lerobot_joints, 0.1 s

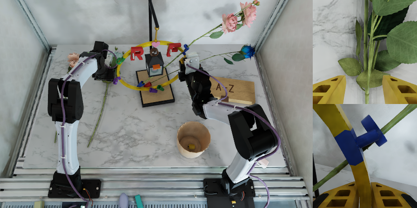R joints 25 99 50 48 12 -7, 478 -141 225, 98 19 -2, 19 -97 14, 10. L joints -8 132 108 -47 -2 -4, 519 228 39, 33 -2 -94, -8 -100 -1, 38. Camera -158 -9 950, 50 -1 -87, -1 -100 1
{"right_j1.pos": 24.5, "right_j2.pos": 98.6, "right_j3.pos": 49.6, "right_j4.pos": 48.3, "right_j5.pos": 12.0, "right_j6.pos": -7.4, "right_grip.pos": 11, "left_j1.pos": -8.1, "left_j2.pos": 131.7, "left_j3.pos": 108.1, "left_j4.pos": -46.9, "left_j5.pos": -2.3, "left_j6.pos": -3.9, "left_grip.pos": 41}

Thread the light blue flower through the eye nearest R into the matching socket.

{"right_j1.pos": 24.5, "right_j2.pos": 98.6, "right_j3.pos": 49.6, "right_j4.pos": 48.3, "right_j5.pos": 12.0, "right_j6.pos": -7.4, "right_grip.pos": 0, "left_j1.pos": -8.1, "left_j2.pos": 132.8, "left_j3.pos": 110.4, "left_j4.pos": -47.0, "left_j5.pos": -1.8, "left_j6.pos": -2.6, "left_grip.pos": 40}
